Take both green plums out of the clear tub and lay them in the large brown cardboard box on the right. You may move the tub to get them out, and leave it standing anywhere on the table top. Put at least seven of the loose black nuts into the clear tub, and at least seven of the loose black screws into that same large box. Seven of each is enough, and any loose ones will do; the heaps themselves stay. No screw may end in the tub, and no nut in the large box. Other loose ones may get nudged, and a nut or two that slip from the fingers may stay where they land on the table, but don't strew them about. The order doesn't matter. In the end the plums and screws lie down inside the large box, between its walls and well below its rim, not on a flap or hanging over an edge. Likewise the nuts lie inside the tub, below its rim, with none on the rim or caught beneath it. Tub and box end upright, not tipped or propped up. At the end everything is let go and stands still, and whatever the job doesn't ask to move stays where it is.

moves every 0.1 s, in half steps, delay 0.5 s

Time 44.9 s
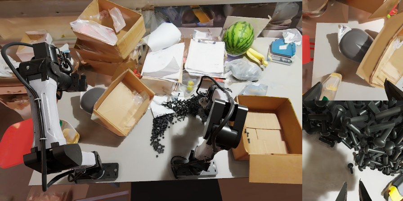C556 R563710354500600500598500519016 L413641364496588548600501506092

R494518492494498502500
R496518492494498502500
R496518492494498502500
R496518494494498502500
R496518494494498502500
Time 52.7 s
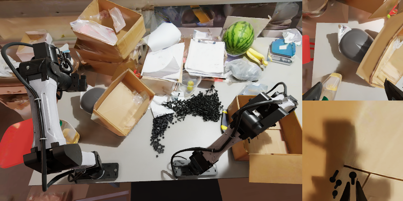C556 R621709340497600499599503513017 L413641364496588548600501506092

R516378507507502488500
R523328511509502484500
R525300513511504479500
R503298512511506481500
R483310511509506482500
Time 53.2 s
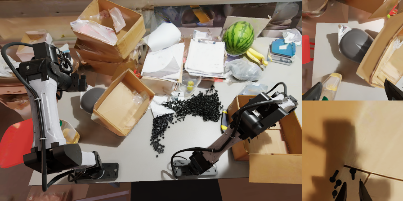C556 R620708340496600498599505513017 L413641364496588548600501506092

R431380519507508486500
R384446532506508490500
R346496536502508496500
R342514536504512498500
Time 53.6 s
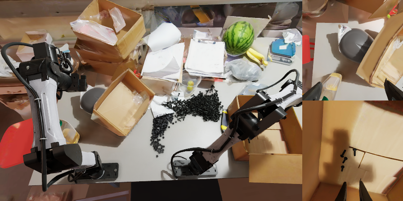C556 R621683340496600498599504513017 L413641364496588548600501506092

R344522532504516496500
R344522530506520496500
R344522532506520496500
R346522532506522498500
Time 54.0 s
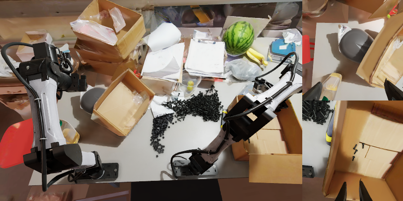C556 R604671344498600498599502514017 L413641364496588548600501506092

R348524532506524500500
R348526530506526500500
R350540531502526500500
R354556531500528500500
